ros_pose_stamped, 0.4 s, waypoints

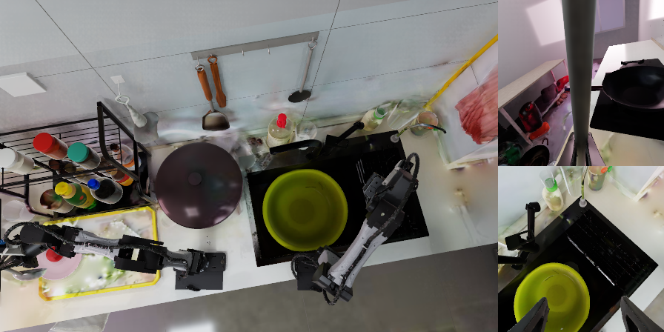R 234 -385 320, 49 -30 -82, -55 -84 -2, 71. L -14 781 314, -52 85 -6, 84 49 -23, 11. Camera -4 11 1423, 26 2 -97, 0 -100 -2
right_pose: {position: {x: 0.2336, y: -0.3851, z: 0.3198}, orientation: {x: 0.913, y: -0.276, z: 0.292, w: 0.077}}
right_gripper: {position: 0.0713}
left_pose: {position: {x: -0.0140, y: 0.7806, z: 0.3142}, orientation: {x: -0.427, y: -0.591, z: -0.265, w: 0.631}}
left_gripper: {position: 0.0110}

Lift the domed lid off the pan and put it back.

right_pose: {position: {x: 0.2367, y: -0.3939, z: 0.3308}, orientation: {x: 0.899, y: -0.279, z: 0.322, w: 0.099}}
right_gripper: {position: 0.0721}
left_pose: {position: {x: -0.0140, y: 0.7806, z: 0.3142}, orientation: {x: -0.429, y: -0.588, z: -0.267, w: 0.632}}
left_gripper: {position: 0.0000}
